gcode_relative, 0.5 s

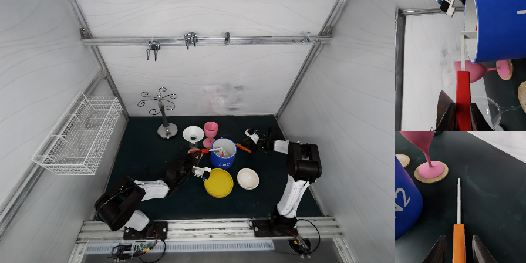R 460 -241 59, 47 73 -50, 84 -55 -1, 33. L 317 48 165, 77 -63 -11, -3 13 -99, 18. Camera -131 64 888, 64 -1 -77, -2 -100 0

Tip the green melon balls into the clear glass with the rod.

T1 G91 G1 X-0.1 Y-0.1 Z-19.7 A0.0 B0.0 C0.0 S34.1
T2 G91 G1 X0.0 Y0.0 Z0.0 A0.0 B0.0 C0.0 S0.0
